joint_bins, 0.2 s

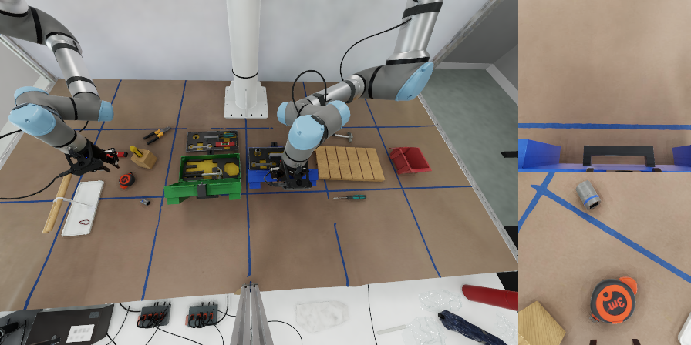R joints 63 -89 100 -76 127 5, 491 -584 107, 0 0 -100, 51 -86 0, 34. L joints -48 -141 -82 -82 -121 -53, 599 147 178, 0 0 -100, 0 -100 0, 52. Camera 856 -3 807, -42 7 -91, 6 100 5

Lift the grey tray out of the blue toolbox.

128 128 128 128 128 128 98 125 127 122 137 127 130 152
